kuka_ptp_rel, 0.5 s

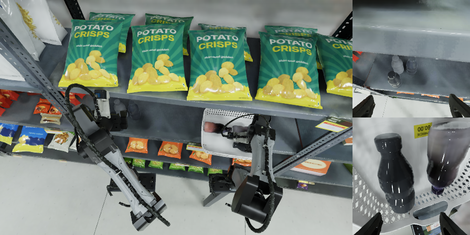R joints -21 53 35 -52 12 -99, 171 -332 101, 25 -31 -92, 93 -19 31, 74. L joints 41 40 66 -68 34 25, 191 271 322, 84 -2 -55, -1 -100 2, 93. Camera -182 32 928, 50 0 -86, 1 -100 0

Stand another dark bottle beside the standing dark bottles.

R: PTP_REL {A1 -2.24, A2 6.57, A3 0.99, A4 0.94, A5 1.21, A6 -2.88}
R: GRIP(74.2)
